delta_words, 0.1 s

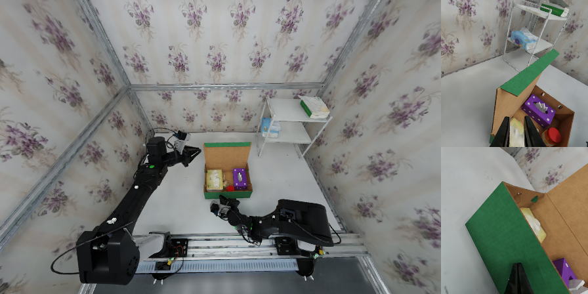R 9 725 264, -51 27 82, 50 -69 53, 0. L -105 514 409, 78 27 56, 62 -23 -75, 16. Camera 788, 0 77 64, 100 -1 0

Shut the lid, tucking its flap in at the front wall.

L left 10 down 16 away 19 tipaway 4 cw 10 tipleft 8 open 1
